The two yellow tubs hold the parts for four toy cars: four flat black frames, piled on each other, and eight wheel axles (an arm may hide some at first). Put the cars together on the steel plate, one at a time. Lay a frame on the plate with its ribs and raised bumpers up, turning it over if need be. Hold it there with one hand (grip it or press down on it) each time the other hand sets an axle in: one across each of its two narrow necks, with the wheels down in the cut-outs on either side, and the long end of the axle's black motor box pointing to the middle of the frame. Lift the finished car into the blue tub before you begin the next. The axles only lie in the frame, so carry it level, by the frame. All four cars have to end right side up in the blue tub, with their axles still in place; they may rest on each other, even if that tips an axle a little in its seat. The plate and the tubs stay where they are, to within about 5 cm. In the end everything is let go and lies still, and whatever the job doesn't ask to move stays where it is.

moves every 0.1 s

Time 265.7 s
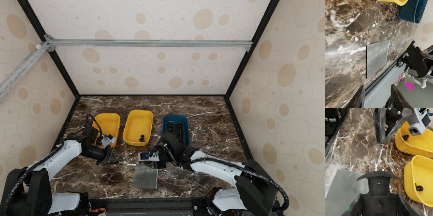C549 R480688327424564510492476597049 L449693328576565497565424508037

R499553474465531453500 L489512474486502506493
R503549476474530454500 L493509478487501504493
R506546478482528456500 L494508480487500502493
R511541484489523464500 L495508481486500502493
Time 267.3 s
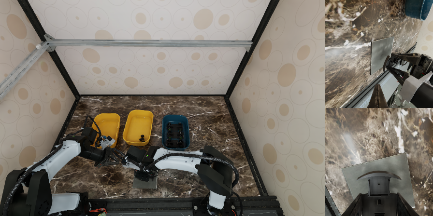C549 R477706317476597508526498597049 L448693326574567496567426508000

R503509496498498497500 L498507484488500501500
R503509496498498497500 L499505487491500501506
R503509496498498497500 L499503489494500501500
R503509496498498497500 L499503490494500501500
R503509496498498497500 L499503490494500501500
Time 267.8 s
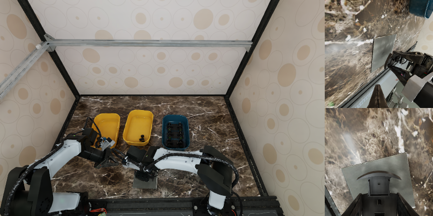C549 R477706317477597508526499597049 L447694325574567493568427512000

R503508496498498497500 L499503490494500501500
R503506497498498497500 L499503490494500501500
R502504497 L499503490494500501500
R502502498 L499503491495500500500
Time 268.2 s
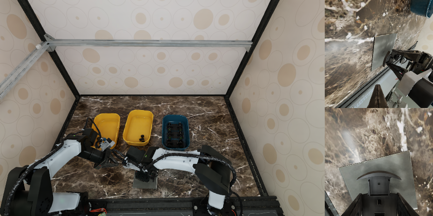C549 R478708317479598507525499597049 L447694323573567491568428514000

R501501498 L500502493496500500500
L500502496
L500501498
L500501498
hold
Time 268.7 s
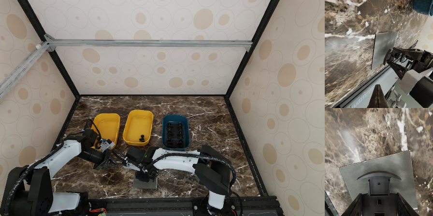C549 R478708317479598507525499597049 L447695322573567490568428515000

hold
hold
hold
hold
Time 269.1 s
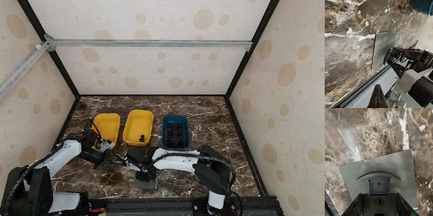C549 R478709316480598506524499597049 L447695322573567490568428515000

hold
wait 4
R499501500
R499502500
R499505500
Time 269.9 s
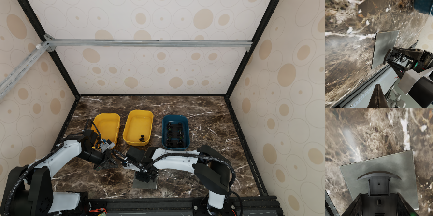C549 R478709316480598505524500597049 L447695322573567489568428516000

R499508501
R499512501
R499515501
R500517500
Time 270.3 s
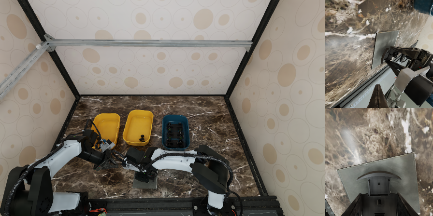C549 R477710317480598505524500597049 L447695322573567489568428516000

R502518499
R503515499
R502511500
R502508500
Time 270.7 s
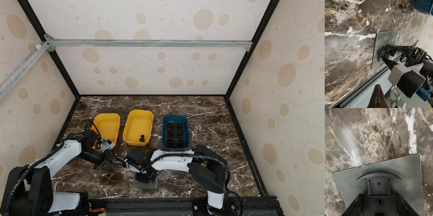C549 R477714317480598505524500597049 L447695322573567489568428516000

R502507499
R503507499
R504507499
R505507499500501500517
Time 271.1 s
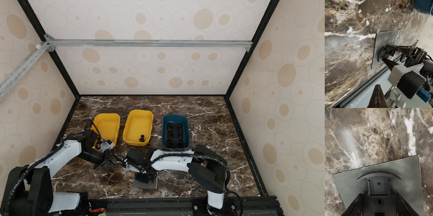C549 R477714317479598506524499597052 L447695322573567489568428516000

R505507498500501500517
R505507498500501499511
R504505499
R503505499
R503505499
R504505499
R504505499
R504500500
R504495500
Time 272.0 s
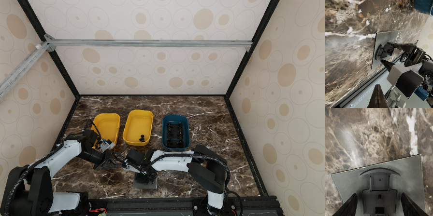C549 R477714316479598506524499597065 L447695322573567489568428516000

R504484499
R503473500
R501456502
R502443503501502502500
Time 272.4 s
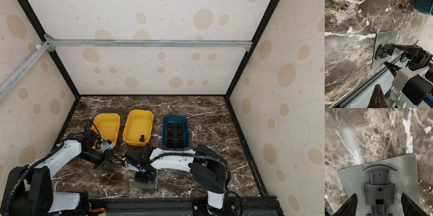C549 R477711317481598505524500597065 L447695322573567489568428516000

R503441514502509502500
R504445524502516501500
R505463544503528500500 L506501499
R506478561503539499500 L511502498
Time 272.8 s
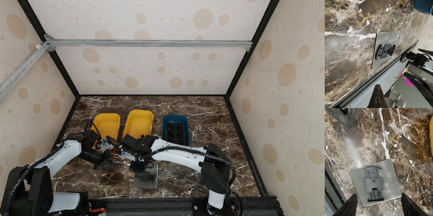C549 R473691325476597510537499593065 L447695321573567489568429516000

R506494572503545498495 L524505496
R504505574503546497495 L536506496
R502505577504548499493 L549507497504499499500
R500500581506549501493 L556507501505496498500
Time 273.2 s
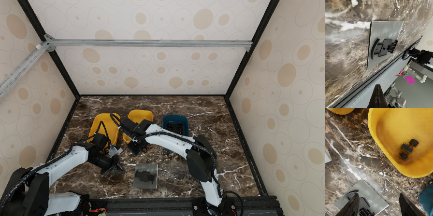C549 R471692345483597520568497573059 L456699316572568483570430515000

R500500580507548501493 L552510506505494498500
R503503577507547501493 L546512512506492498500
R509514560504539497493 L532511519506491498500
R513523544501531495493 L522511520506492498500
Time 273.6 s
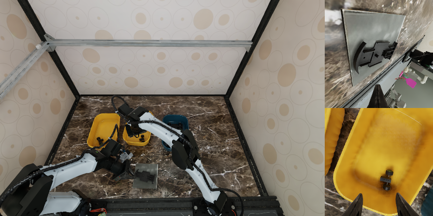C549 R465694371491594532594497535048 L469705312572567482570430516000

R517527524499521492493 L513507520506493498500
R518525512497514491493 L510503516507495498500
R516517505498509492493 L508499513507497498500
R513509506500506495494 L507498511507498498500
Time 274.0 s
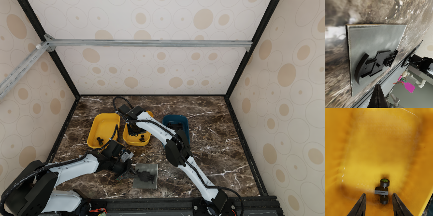C549 R467702375500596528597493524038 L471707314573567485568429518000

R512504505501505496500 L507498510506499499500
R511502506502504497500 L506498509505499499500
R510501505502504497500 L506498509505499499500
R510501505502504497500 L506497509505499499500
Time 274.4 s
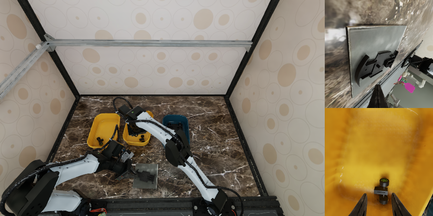C549 R468702375501596528597493523036 L471708315573567486568429518000

R509501505502504497500 L506496509505499499500
R510501505502504497500 L506496509505499499500
R510501506502504497500 L506496509505499499500
R510501506502504497500 L506496509505499499500
R509501506502504497500 L506496509505499499500
R509501506502503497500 L506497509505499499500
R509501506502503497500 L505497508505499499500
R508501506502503497500 L504497507504499499500
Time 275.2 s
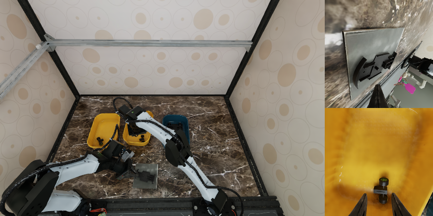C549 R468702374501596527597492523036 L471707315573567487568429517000

R508501506502503497500 L503497506503499499500
R508501506503503498500 L503497505
R508502507503504498500 L503498504
R508502507502504497500 L503498504
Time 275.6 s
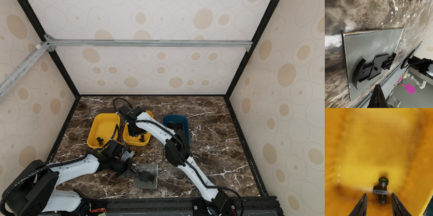C549 R468703374502596527597492523036 L472707316573567488568429517000

R507498508503504498500 L503498504
R507498507503503498500 L502498504
R509501506502503498500 L502498503
R509501506502503497500 L502498503
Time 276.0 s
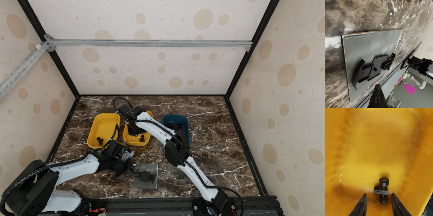C549 R468702374501596527597492523036 L472707316574567488568428517000

R509501506502503497500 L502498503
R508501506503503498500 L502498503
R509501506503503498500 L502498503
R509501506503503498500 L502498503
R508497507503503498500 L501498502
R506492508504503499500 L501498502
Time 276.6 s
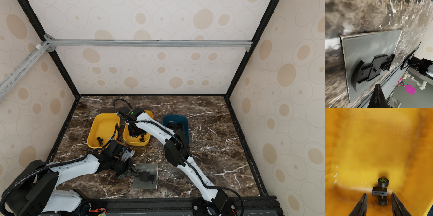C549 R469704374503597526597491523036 L472707316574567489568428516000

R506492508504503499500 L501498501
R506493508504503499500 L501498501
R507494508504503499500 L501498501
R508495508504503499500 L501498501
R508495508504503499500 L501498501
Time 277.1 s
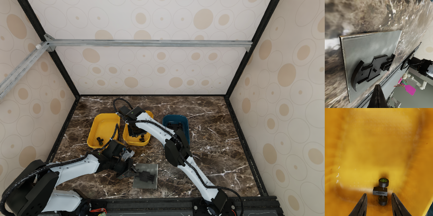C549 R468704374502596527597491523036 L472707316574567489568428516000

R507494507504503499500 L501498501
R507493507504503499500 L500498501
R507493508504503499500 L500498501
R507492508504503499500 L500498501
R507492508504503499500 L500498501
R507492508504503499500 L500498501
R507492508504503499500 L500498501
R507492508504503499500 L500498501
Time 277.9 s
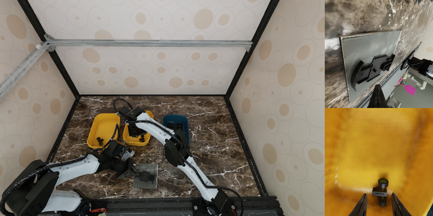C549 R469704374503596527597491523036 L472707316574567489568428516000

R506493507503503499500
R504493505503503500500
R503493504
R502495502
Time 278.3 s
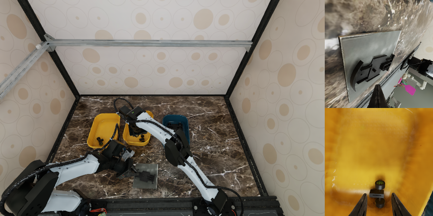C549 R470704375505596529597489521036 L472707316574567489568428516000

R501495501
R501495501
R501495501
R501497501
R501498501
R502503501500501500500
R503506502499501499500
R503511502
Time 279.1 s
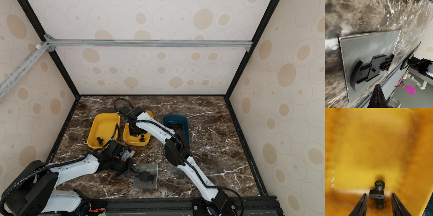C549 R470704376505596529597489521036 L472707317574567489567428516000

R504517503498502499500
R504522502
R504525502
R503528501
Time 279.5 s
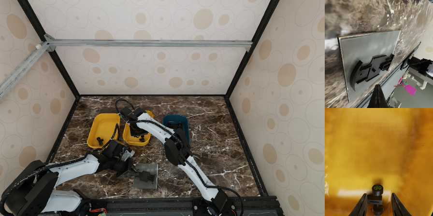C549 R471708376506596528597488520036 L472707317574567489568428516000

R501523502
R498516503
R499514502
R500513501
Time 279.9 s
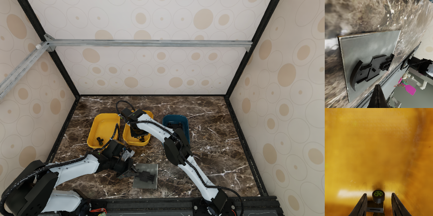C549 R471711377506596528597488520036 L472707317574567489568428516000

R501513500
R501511499
R501510499
R502511499
R502511499
R502511499
R502511499
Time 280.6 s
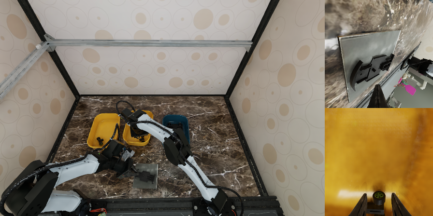C549 R471711377505596528597489519036 L472707317574567489568428516000

R502511499
R502510499
R501510498
R501509498
R501510498
R501510498
R501510498
R501510498
R501510498
R501509498
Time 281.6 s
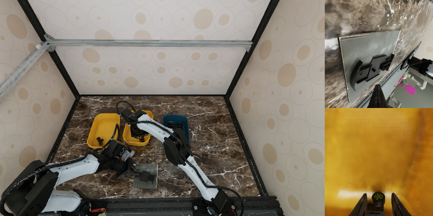C549 R471712377506596528597488519036 L472707317574567489568428516000

R501508498
R501506499
R500503499
hold
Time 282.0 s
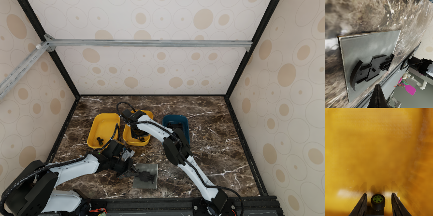C549 R471713377507596527597488519036 L472707317574567489568428516000

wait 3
R499500500500500500495
R499499500500500500495
R499499500500500500493
R499497500500500500493
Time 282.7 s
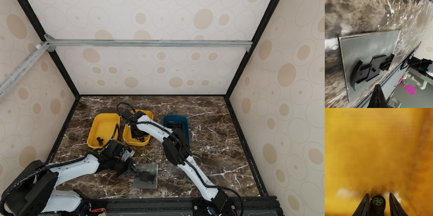C549 R472714377507596527597487519029 L472707317574567489568428516000

R499496500500500500493
R499495501500500500493
R499495500500500500493
R500496500500500500493
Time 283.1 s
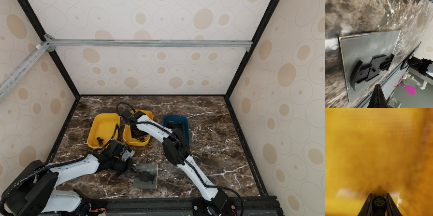C549 R471714377507596527597487519021 L472707317574567489568428516000

R500496499500500500493
R500496499500500500495
R500496499500500500495
R500496499500500500506
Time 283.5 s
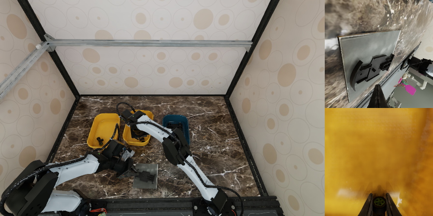C549 R471714377507596527597487519020 L472707317574567489568428516000

R500496499
R500496499
R500496499
R500496500
R499496500
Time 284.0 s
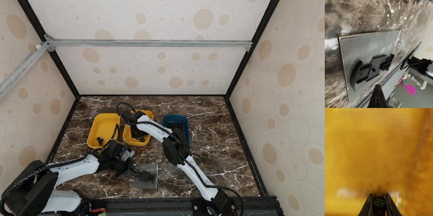C549 R472714377508596526597487519020 L472707317574567489568428516000

R499491500501499501500
R498486500502499502500
R497475500504500504500
R495463500506500506500
R494446500509500509500
R491428502512500512500
R488418502514499514500
